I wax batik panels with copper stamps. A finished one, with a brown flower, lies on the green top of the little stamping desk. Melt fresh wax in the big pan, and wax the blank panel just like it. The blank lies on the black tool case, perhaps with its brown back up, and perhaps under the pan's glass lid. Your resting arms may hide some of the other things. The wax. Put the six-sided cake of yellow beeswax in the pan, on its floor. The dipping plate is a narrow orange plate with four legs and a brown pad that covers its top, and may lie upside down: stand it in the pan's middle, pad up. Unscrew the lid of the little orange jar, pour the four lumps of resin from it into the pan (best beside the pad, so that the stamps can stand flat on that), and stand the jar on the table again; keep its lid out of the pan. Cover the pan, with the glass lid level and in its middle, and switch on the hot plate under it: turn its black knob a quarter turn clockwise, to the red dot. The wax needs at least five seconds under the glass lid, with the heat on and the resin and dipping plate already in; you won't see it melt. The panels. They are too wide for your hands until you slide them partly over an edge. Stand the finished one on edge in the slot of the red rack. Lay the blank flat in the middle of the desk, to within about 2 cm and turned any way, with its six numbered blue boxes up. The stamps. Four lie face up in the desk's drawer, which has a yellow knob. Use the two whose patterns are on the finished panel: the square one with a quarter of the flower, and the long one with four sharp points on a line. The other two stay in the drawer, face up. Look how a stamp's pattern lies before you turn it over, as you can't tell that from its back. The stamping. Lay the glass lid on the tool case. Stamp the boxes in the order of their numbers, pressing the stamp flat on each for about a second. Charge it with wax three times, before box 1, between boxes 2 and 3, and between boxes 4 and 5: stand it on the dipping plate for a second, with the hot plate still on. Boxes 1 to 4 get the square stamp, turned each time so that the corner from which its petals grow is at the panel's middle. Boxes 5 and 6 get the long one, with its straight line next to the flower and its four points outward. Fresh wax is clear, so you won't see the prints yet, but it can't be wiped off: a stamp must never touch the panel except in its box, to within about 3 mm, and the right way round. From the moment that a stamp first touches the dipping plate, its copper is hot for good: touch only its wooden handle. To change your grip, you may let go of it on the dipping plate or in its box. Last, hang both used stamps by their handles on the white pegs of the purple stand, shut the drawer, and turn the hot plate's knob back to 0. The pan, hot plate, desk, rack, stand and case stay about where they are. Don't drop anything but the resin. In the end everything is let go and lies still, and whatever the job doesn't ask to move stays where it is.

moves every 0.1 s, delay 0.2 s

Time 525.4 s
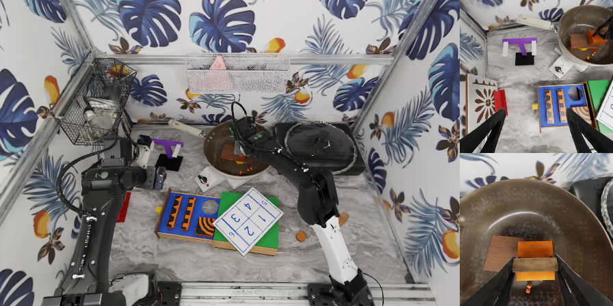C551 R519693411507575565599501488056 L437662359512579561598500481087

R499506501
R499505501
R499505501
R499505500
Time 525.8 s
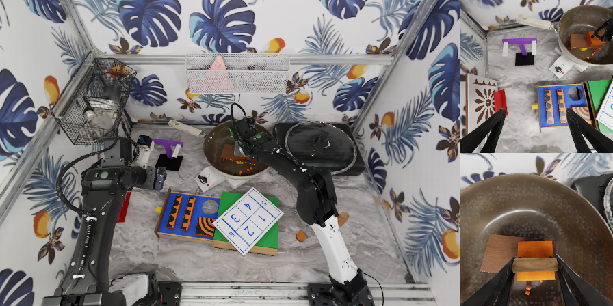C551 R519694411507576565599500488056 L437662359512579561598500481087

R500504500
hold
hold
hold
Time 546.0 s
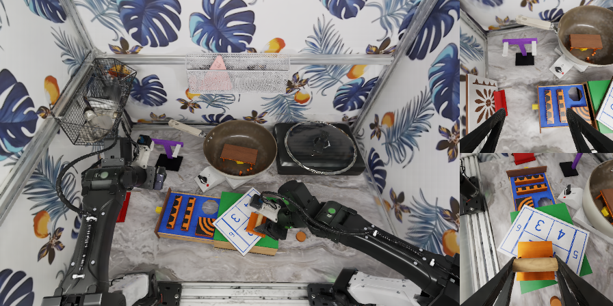C551 R521683326438574526537497593056 L437662359512578561598500481087

R492470508503532517490
R492472508503528517490
R492474508503525516490
R490478508503518513490
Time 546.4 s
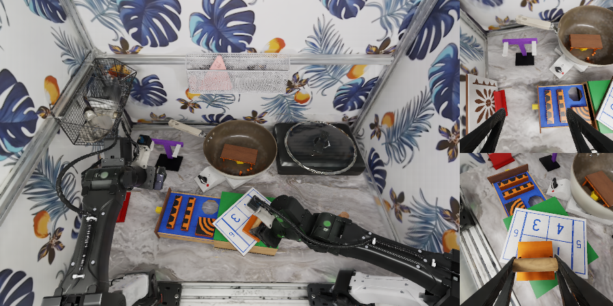C551 R520684324446574540559499580056 L437662359512578561598500481087

R488481507503511511490
R487482506503506510490
R486479505504503511490
R486477504504501511490
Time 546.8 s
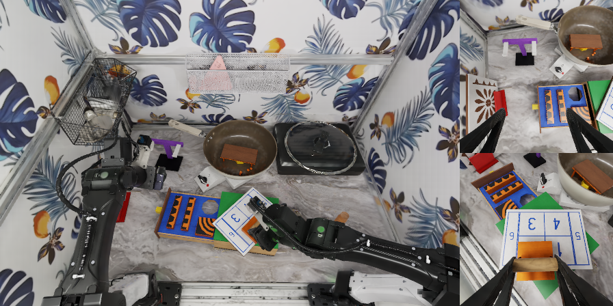C551 R520687324454575547571500570056 L437662359512578561598500481087

R486478504504501511490
R486480504504501510490
R486479504504501510490
R486477505504501511490
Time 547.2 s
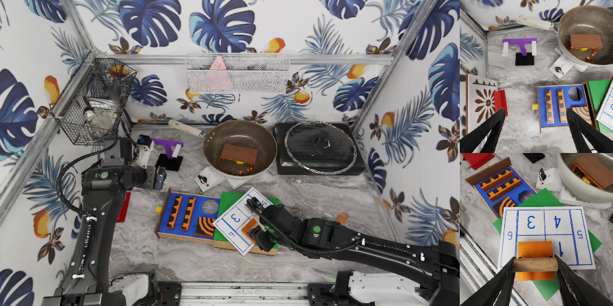C551 R519689324456576547572499570056 L437662359512578561598500481087

R487475505505501512490
R487473505505501512490
R487473505505500512490
R487473505505500512490
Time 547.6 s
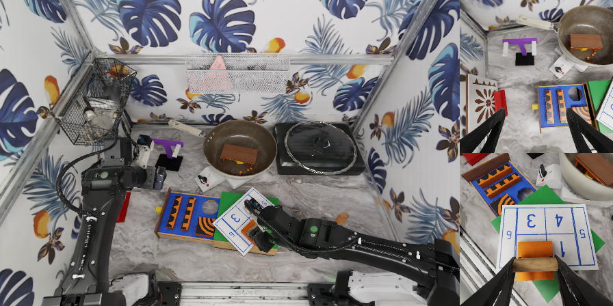C551 R519690324457577546572499569056 L437662359512578561598500481087

R487473505505500512490
R488474504505500511490
R490477503504500510490
R493482502503500507490
R495489502501501504490
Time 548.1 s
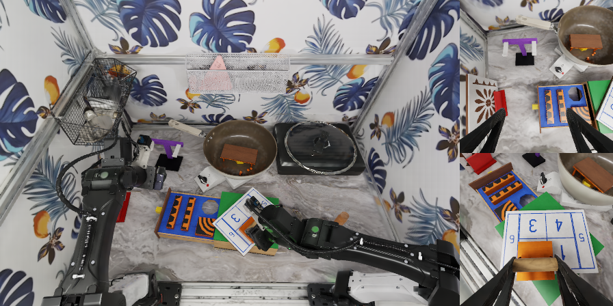C551 R517687324453574548572501569056 L437662359512578561598500481087

R497494501
R498497501
hold
R501502500
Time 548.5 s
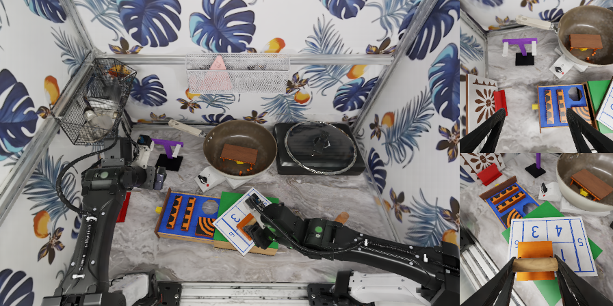C551 R516683325449570550572504569056 L437662359512578561598500481087

R501502500
R501502500
R501503500
R501503500
R501503500
R501503500
R501502500
hold
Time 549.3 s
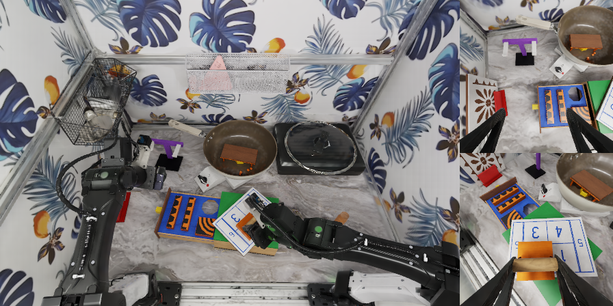C551 R515683325449570550572504569056 L437662359512578561598500481087

hold
R501505499500499498490
R500508500499499497490
R500508500
R500509500
R500508499499500498490
R500508499
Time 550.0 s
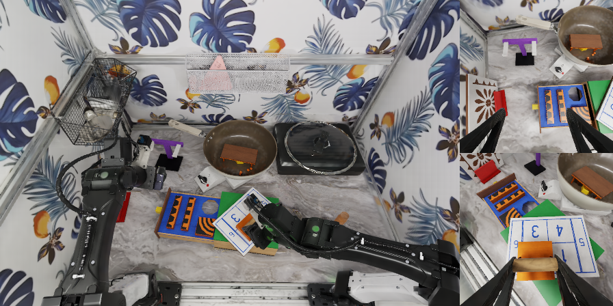C551 R515685325451572549572503569056 L437662359512578561598500481087

R500510499499500497490
R500511499499499497490
R500510499499499497490
R501508499
